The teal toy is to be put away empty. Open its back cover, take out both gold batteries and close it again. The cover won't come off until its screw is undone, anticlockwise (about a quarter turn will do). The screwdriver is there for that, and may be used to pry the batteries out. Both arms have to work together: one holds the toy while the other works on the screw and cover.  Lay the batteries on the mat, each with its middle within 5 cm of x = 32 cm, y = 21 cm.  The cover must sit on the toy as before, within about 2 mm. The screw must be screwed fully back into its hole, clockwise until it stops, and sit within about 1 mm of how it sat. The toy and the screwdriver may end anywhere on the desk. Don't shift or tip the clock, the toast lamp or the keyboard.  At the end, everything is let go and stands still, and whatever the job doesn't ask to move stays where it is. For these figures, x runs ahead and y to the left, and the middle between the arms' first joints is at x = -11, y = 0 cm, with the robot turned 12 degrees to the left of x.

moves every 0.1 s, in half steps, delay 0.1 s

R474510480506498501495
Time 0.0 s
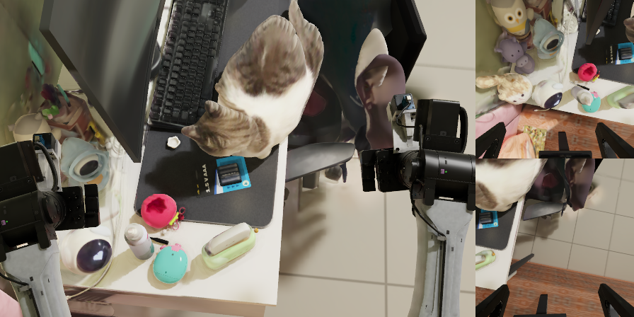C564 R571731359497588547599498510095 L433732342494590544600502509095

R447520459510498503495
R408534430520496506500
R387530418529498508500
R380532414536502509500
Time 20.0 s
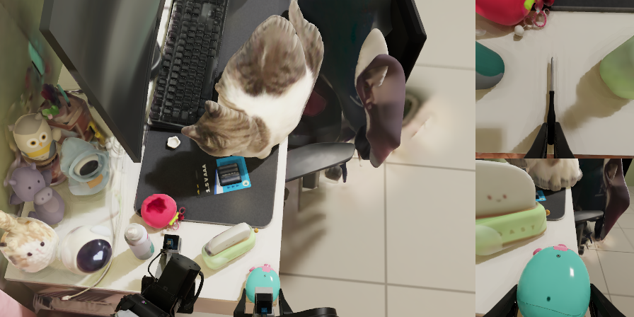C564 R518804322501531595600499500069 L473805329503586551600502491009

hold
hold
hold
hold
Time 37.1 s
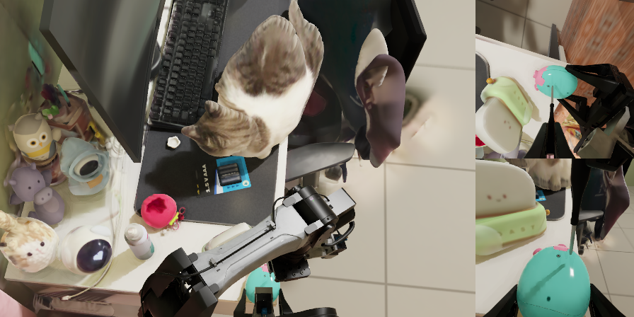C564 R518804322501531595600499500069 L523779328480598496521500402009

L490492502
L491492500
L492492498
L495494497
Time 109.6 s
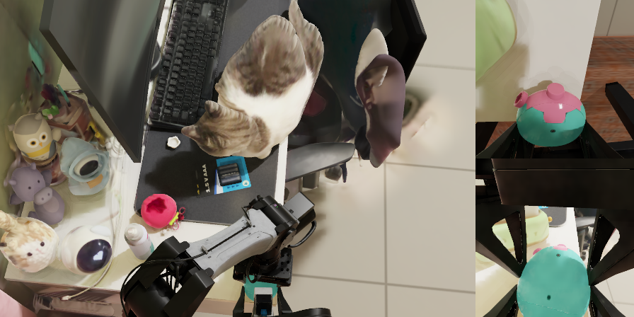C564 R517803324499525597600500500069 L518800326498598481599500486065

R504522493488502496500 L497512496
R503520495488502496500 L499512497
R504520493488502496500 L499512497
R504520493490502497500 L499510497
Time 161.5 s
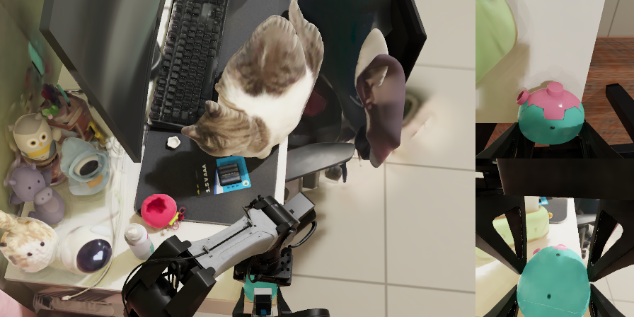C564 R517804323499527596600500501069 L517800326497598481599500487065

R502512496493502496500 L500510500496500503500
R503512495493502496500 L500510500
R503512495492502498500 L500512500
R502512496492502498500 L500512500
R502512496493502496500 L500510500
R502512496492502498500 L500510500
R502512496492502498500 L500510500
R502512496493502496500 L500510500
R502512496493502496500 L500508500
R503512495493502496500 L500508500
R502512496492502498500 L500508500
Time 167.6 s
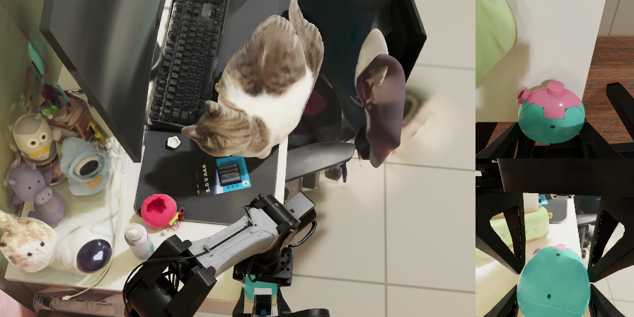C564 R517804323499527596600500501069 L517800326497598480599501487067

R502512496493502496500
R502512496493502496500 L501502503
R502512496493502496500 L501504503
R502512496493502496500 L501508503
R502512496493502496500 L501510503
R503512495493502496500 L501510503499500502500
R502512496493502496500 L501512503
R502512496493502496500 L503512504
R502512496493502496500 L501514503
R502512496493502496500 L503514504
R502512496493502496500 L503514504
R502512496493502496500 L503514504
R502512496493502496500 L503514504
R502512496493502496500 L504512502
R502512496493502496500 L501512503
R502512496493502496500 L503510504
R502512496493502496500 L502510501
R502512496493502496500 L504510502
R502512496493502496500 L502510501
R502512496493502496500 L502510501
R503512495493502496500 L502510501
R503512495493502496500 L502508501
R502512496493502496500 L502510501
R504512497493502496500 L501510503
R502510496493502496500 L501510503
R502512496493502496500 L504510502
R502512496493502496500 L504510502
R502510496493502496500 L504508502
R502510496493502496500 L505510503
R502512496493502496500 L505510503
R502510496493502496500 L505508503
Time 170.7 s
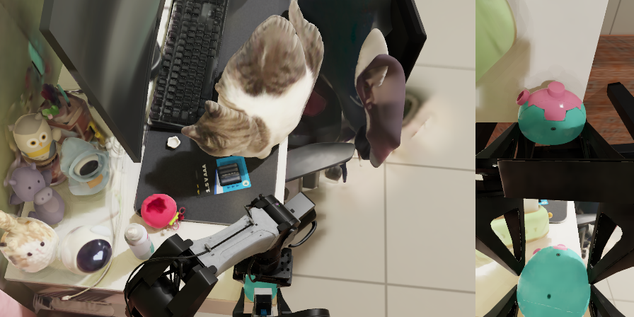C564 R517804323499527596600501501069 L517801326496598480599501487066

R502510496493502496500 L505510503
R502512496493502496500 L504510502
R502510496493502496500 L505510503
R502510496493502496500 L505510503
R502510496493502496500 L505510503
R502510496493502496500 L505510503
R503512495493502496500 L505510503
R502510496493502496500 L505510503
R502510496493502496500 L505510503
R502510496493502496500 L505510503
R502510496493502496500 L505510503
R502510496493502496500 L506510501
R502512496493502496500 L508510502
R502510496493502496500 L508508502
R502510496493502496500 L508510502
R502510496493502496500 L508510502
R502510496493502496500 L508510502
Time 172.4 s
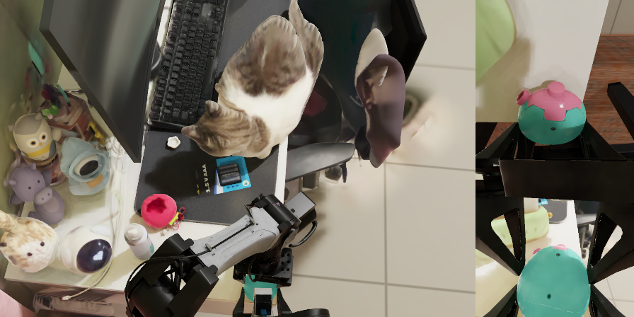C564 R517804323499527596600501500069 L517801326496598479599502487066

R502510496493502496500 L508510502
R502510496493502496500 L508510502
R502510496493502496500 L508510502
R502510496493502496500 L508510502
R503510495493502496500 L508510502
R503512495493502496500 L508510502
R502510496493502496500 L508510502
R502510496493502496500 L508510502
R502510496493502496500 L508510502
R502510496493502496500 L508510502
R502510496493502496500 L508510502
R502510496493502496500 L505504503503500499505
R502510496493502496500 L501500503504500497505
R502510496493502496500
R502510496493502496500 L497492496
R502510496493502496500 L496490495
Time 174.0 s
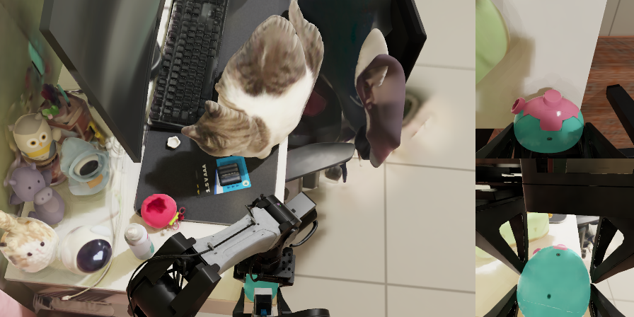C564 R517804323499527596600501500069 L518802327497598480599501487071

R502510496493502496500 L496490495
R502510496493502496500 L496488495
R502510496493502496500 L496488495
R502512496493502496500 L496488495
R502510496493502496500 L496488494
R502510496493502496500 L496488494
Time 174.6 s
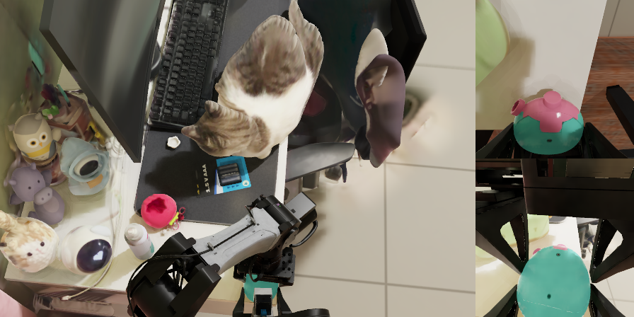C564 R517804323499527596600501500069 L518802327497598481599501487071

R502510496493502496500 L496488495
R502512496493502496500 L497490496
R502512496493502496500 L499492497
R503510495493502496500 L501496498
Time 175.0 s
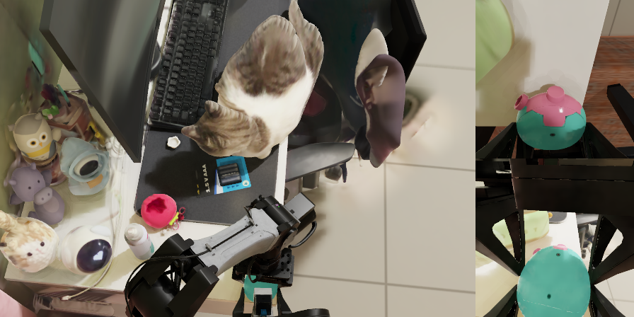C564 R517804323499527596600500501069 L517802326496598480599501487071

R503510495493502496500
R502512496493502496500 L503498504
R502512496493502496500
R502512496493502496500
R502512496493502496500 L501500503500500500495
R502512496493502496500 L501500503500500500495
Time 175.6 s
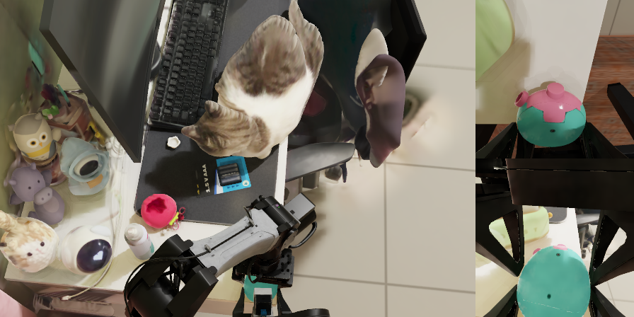C564 R517804323499527596600500501069 L517801326496598480599501487070

R502512496493502496500 L501500503500500500493
R502512496493502496500 L501500503500500500493
R502512496493502496500 L501500503500500500493
R502510496493502496500 L501500503500500500495
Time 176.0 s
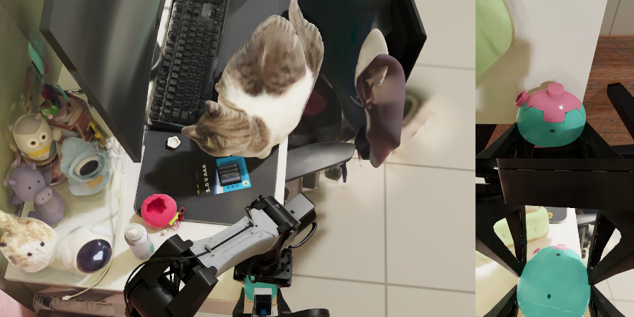C564 R517804323499527596600500501069 L517801326496598480599501487065

R502512496493502496500 L501500503500500500495
R502512496493502496500 L502500501500500500506
R502512496493502496500
R502512496493502496500
R502512496493502496500
R502512496493502496500
R502512496493502496500
R502512496493502496500
R502512496493502496500
R502512496493502496500
R502512496493502496500
R502512496493502496500
R502512496493502496500
R502512496493502496500
R502518496493502496500 L502498501
R502524496493502496500 L502496501
R502522496493502496500 L502496501
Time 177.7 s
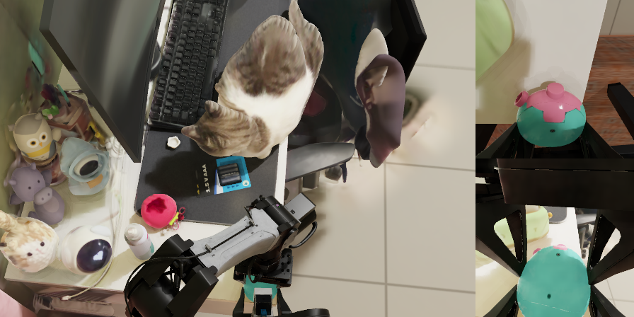C564 R517804323499527596600501501069 L517801326496598480599501487065

R502522496493502496500 L502494501496500500500
R502522496491502495500 L502492501488500501500
R502522496491502495500 L502492501486500502500
R502522496490502493500 L501492498486500502500
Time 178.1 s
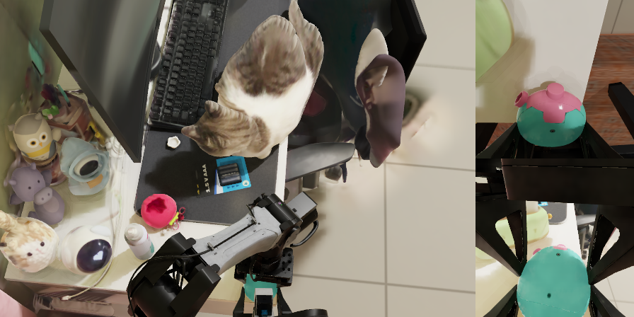C564 R517804323499526597600501500069 L517801326494597478599503486065

R503522495489502495500 L501492498489500499500
R501522494491502495500 L501494498493500496500
R501522494491502495500 L501494498
R502522496491502495500 L501494498
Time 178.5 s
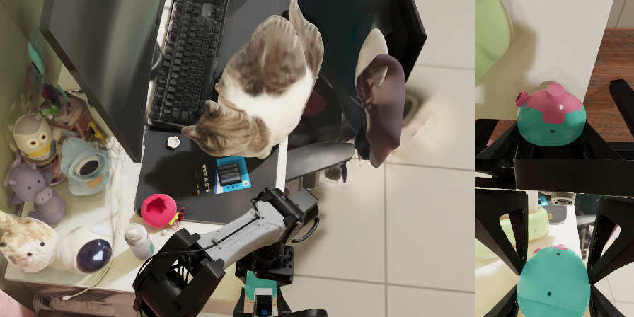C564 R517804323499526597600501501069 L517801326493596474599504487065

R502522496489502495500 L501494498
R502522496489502495500 L501494498
R501522494489502495500 L503494499
R503522495489502495500 L503494499
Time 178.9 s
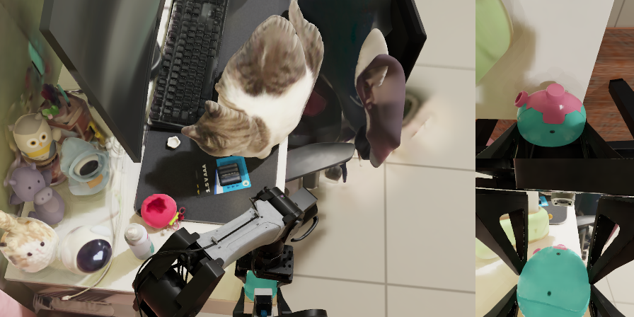C564 R517804323499526597600501501069 L517801326493596473599503487065

R503522495489502495500 L503494499
R503522495489502495500 L503496499
R503522495488502496500 L503496499
R503524495488502496500 L503496499
R503524495488502496500 L503496499
R503524495488502496500 L503494499
R503524495488502496500 L503494499503502499500
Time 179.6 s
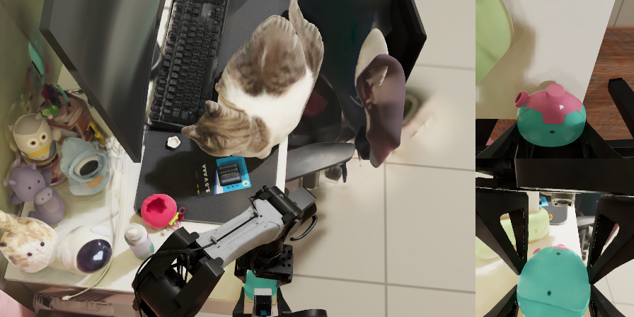C564 R517804323499525597600500501069 L517801326494596472599503487065

R503524495488502496500 L503492499
R503524495489504499500 L503492499505502498500
R503524495487504498500 L502490501508500497500
R503524495487504498500 L502490501508500497500
R503524495488504496500 L501490503508500497500
R503524495487504498500 L501490503508500497500
R503524495487504498500 L501490503508500497500
R503524495488504496500 L501490503508500497500
R503524495487504498500 L499490502508500497500
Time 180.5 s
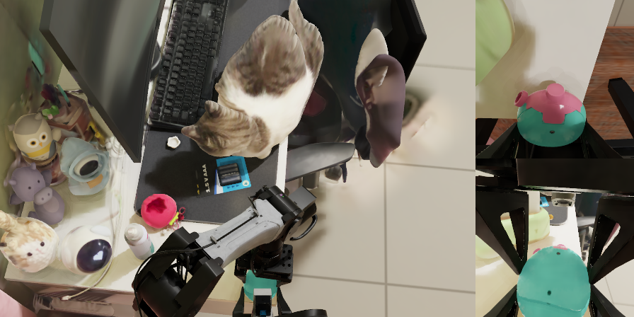C564 R517804324499525597600499502069 L517800326494596473599503487065

R503524495487504498500 L499492502507500499500
R501522494488502496500 L499502502
R501522494489502495500 L493530496498500508500
R501522494489502495500 L489540495495498511500
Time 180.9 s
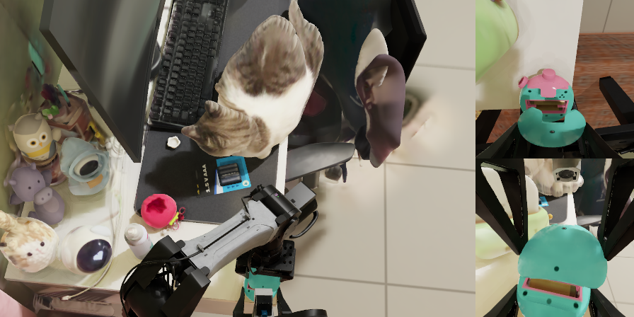C564 R517804323499525597600501501069 L519794327500598478599497486064

R503522495489502495500 L488538496493498510500
R503522495489502495500 L490528497495498509500
R503522495489502495500 L494514499
R503522495489502495500 L496502500
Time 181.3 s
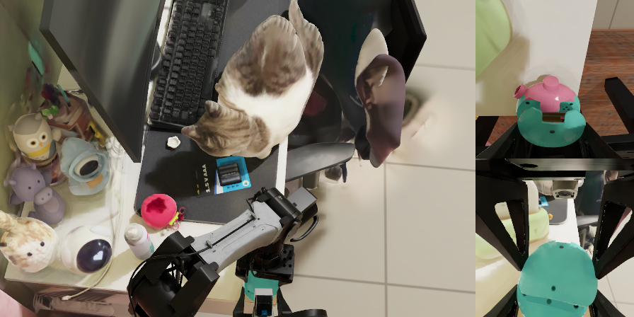C564 R517804323499525597600501501069 L518799326496597475599501486064

R503522495489502495500
R503522495489502495500
R503522495489502495500
R503522495489502495500
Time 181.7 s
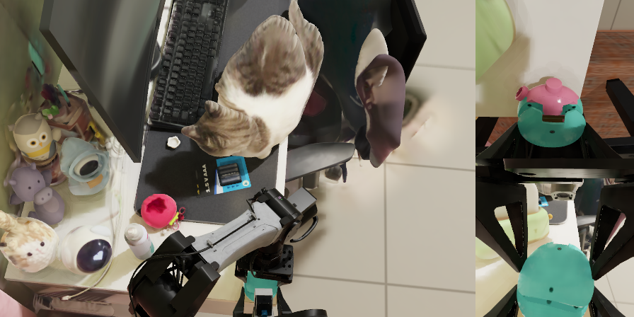C564 R517804323499525597600501501069 L518799326495597476599502487064

R503522495489502495500 L499490502
R503522495489502495500 L500482504
R503522495489502495500 L497460505
R503522495489502495500 L495438506503498499500
R502518496489502495500 L486416513506494496500
R502514496489502495500 L475400519511492497500
R502512496489502495500 L469402518511490497500
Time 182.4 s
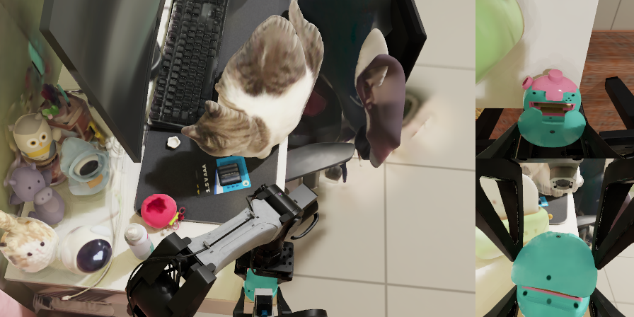C564 R517804323499526597600501501069 L517794327495597476599502488064

R502510496489502495500 L458406526511488497500
R500506496489502495500 L450416528510488498500
R499504497489502495500 L450426528507488499500
R499504497491502495500 L442442538507490499500
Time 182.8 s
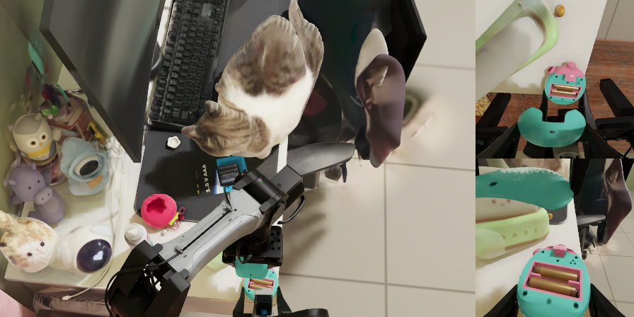C564 R517804323499526596600501501069 L511782331498598481600501495064

R499504497493502496500 L435456543505490498500
R499504497493502496500 L433466544505490498500
R499504497493502496500 L430470550505492498500
R499504497493502496500 L432470550506492496500
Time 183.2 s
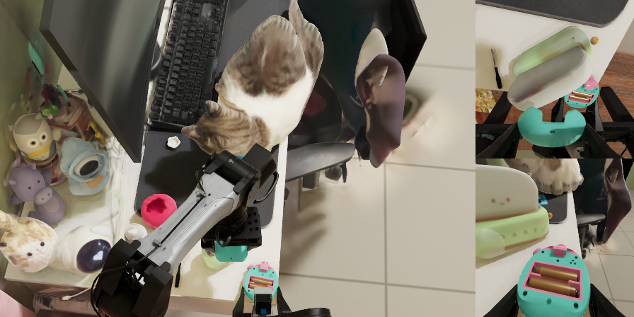C564 R517804323499527596600500500069 L501778338499598482600502505064

R499504497493502496500 L436470550506494496500
R499504497493502496500 L440488552506498496500
R499504497493502496500 L445508551506502496500
R499504497493502496500 L455522544505506498500
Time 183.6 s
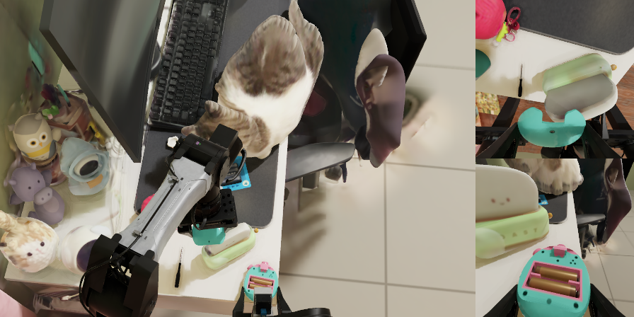C564 R517804323499527596600500500069 L490777346501599484599501513064

R499504497493502496500 L469548543504508497500
R499504497493502496500 L481574537501510498500
R499504497493502496500 L490566529501510498500
R499504497493502496500 L500566527503508499500
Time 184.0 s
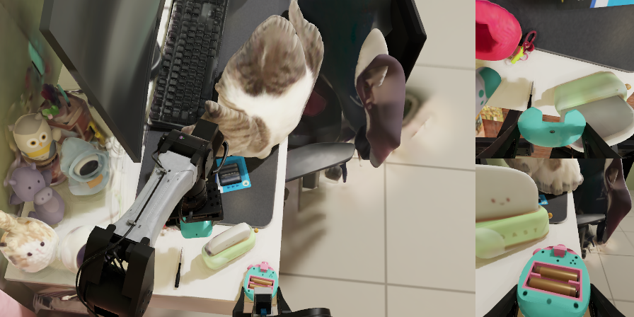C564 R517804323499527596600500500069 L484784350501599483599501513064

R499504497493502496500 L509560527505508498500
R499504497493502496500 L511556523505508498500
R499504497493502496500 L510556521504506497500
R499504497493502496500 L510546521504506497500
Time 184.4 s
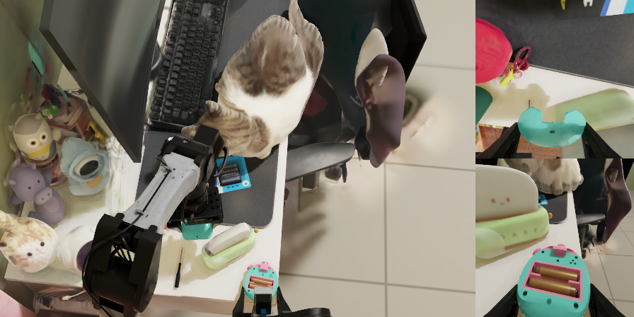C564 R517804323499527596600500500069 L484793353501599483599501511064

R499504497493502496500 L511538519504506497500
R499504497493500496500 L510534516504506497500
R499504497493502496500 L508528511504506497500
R499504497493502496500 L507524508503506499500
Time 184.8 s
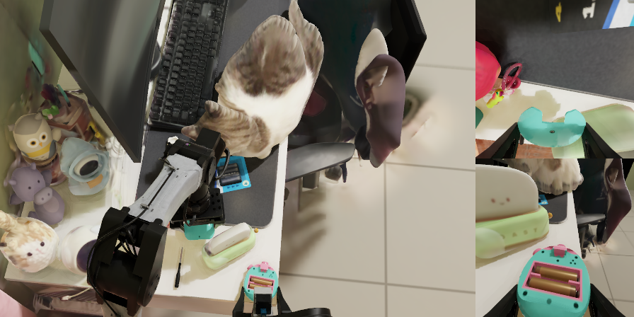C564 R517804323499528596600500500069 L485798355501599485599501511064

R499504497495502497500 L509524509501506498500
R499504497495500497500 L509526509501506498500
R499504497495500497500 L508526506
R499504497495502497500 L508520506
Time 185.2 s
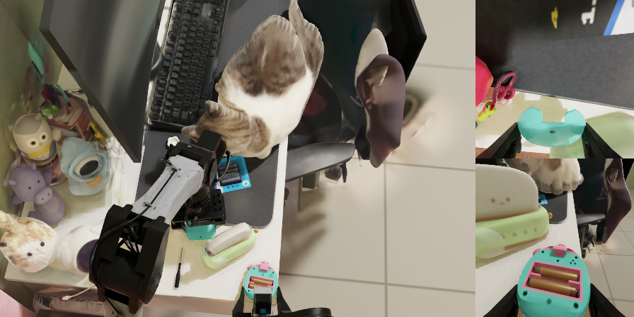C564 R517804323500528596600500500069 L486801355501599485599500511064

R499504497495502497500 L507514504
R499504497495500497500 L507512504
R499504497495500497500 L505510503
R499504497495500497500 L504508502
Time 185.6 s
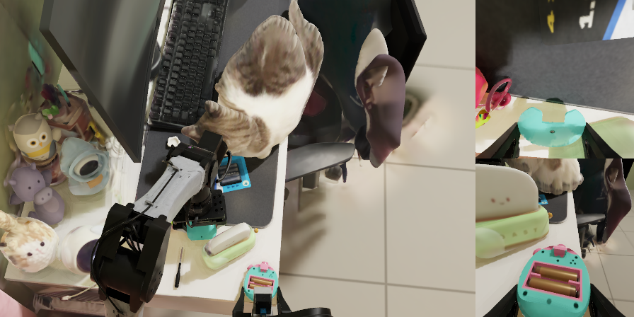C564 R517804323500528596600500500069 L486802356501599486599500510064

R499504497495502497500 L504508500
R499504497495502497500 L504508500
R499504497495500497500 L504508500
R499504497495500497500 L502504501
R499504497495500497500 L502502501
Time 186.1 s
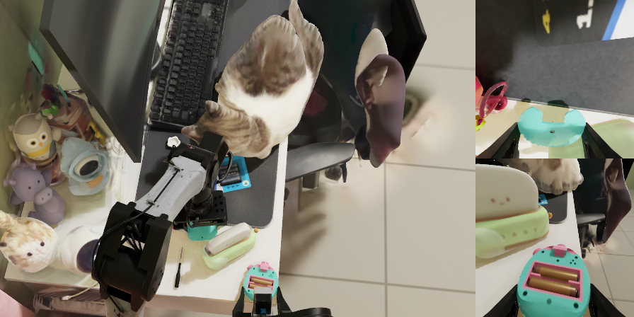C564 R517804323500528596600500500069 L486803356501599485600500509064

R499504497495502497500
R499504497495502497500
R499504497495500497500
R499504497495500497500
R499504497495500497500 L500504500
R499504497495502497500 L501510498
R499504497495502497500 L501512498
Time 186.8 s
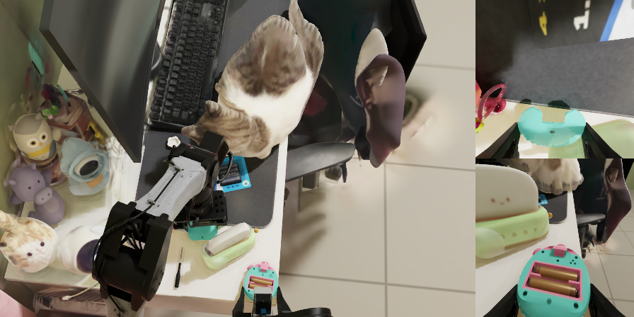C564 R517804323500528596600500500069 L486803356501599486600500508064

R499504497495500497500 L499516497
R499504497495500497500 L500514500
R499504497495500497500 L500512500
R499504497495502497500 L500512500
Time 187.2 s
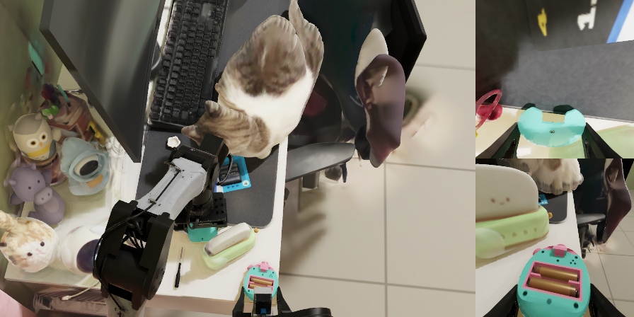C564 R517804323500528596600500500069 L486805356501599486600500508064

R499504497495502497500 L500510500
R499504497495500497500 L500508500
R499504497495500497500 L500508500
R499504497495500497500 L500508500
R499504497495502497500 L500508500
R499504497495502497500 L500508500
R499504497495500497500 L500506500
R499504497495500497500 L500506500
R499504497495500497500 L500506500
R499504497495502497500 L500506500
R499504497495502497500 L499506497
R499504497495500497500 L499506497
R499504497495500497500 L499506497
R499504497495500497500 L499506497
R499504497495500497500 L499506497499500502514
